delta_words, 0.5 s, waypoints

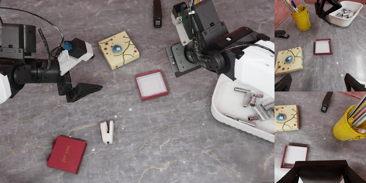R 112 562 398, -15 80 58, 93 -9 37, 75. L -125 561 337, 82 50 28, 27 8 -96, 93. Camera 710, -2 90 45, 100 2 0

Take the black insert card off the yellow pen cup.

R left 47 down 71 near 113 tipnear 35 ccw 18 tipright 18 close 5 L right 0 tipaway 0 open 1
